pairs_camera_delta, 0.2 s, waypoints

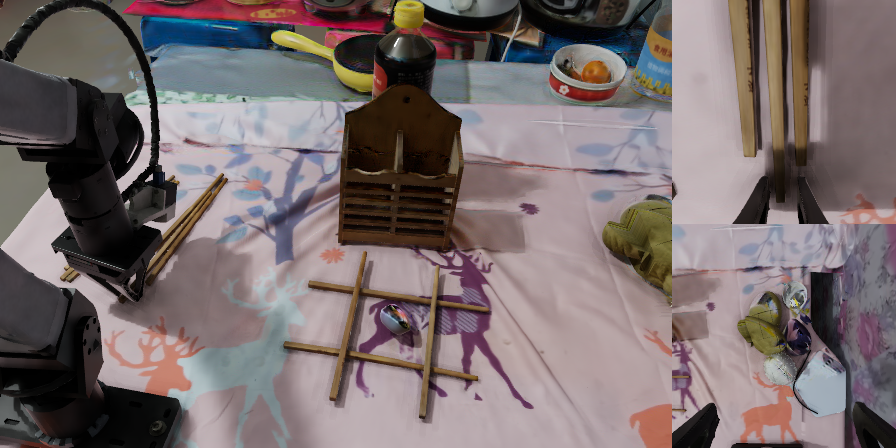R 447 -116 495, 8 36 93, 98 12 -13, 93. L -248 78 702, 1 72 70, 93 26 -27, 22. Camera 554, 0 -72 -69

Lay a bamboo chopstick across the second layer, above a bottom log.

R: position x=+0 y=+0 z=+0 | L: position x=-1 y=+0 z=+0 rotation rx=-0.3 ry=-0.3 rz=-0.5 grip=-16
